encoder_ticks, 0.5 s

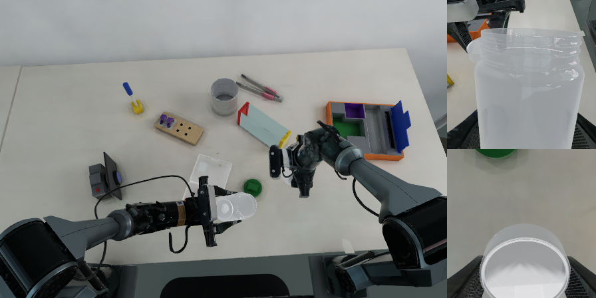R joints 19 94 -50 1 51 -67, 256 -209 78, 1 4 -100, 100 -9 1, 62. L joints -41 97 -24 45 -47 -10, 160 -32 125, 14 -90 -42, -98 -8 -18, 63. Camera 10 -5 860, 39 -1 -92, -5 -100 -1
2263,3123,1475,2063,2623,1290,62,1586,3156,1771,2555,1508,1939,63

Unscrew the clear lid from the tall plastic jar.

2247,3207,1496,2035,2535,1341,21,1586,3156,1771,2555,1508,1939,23
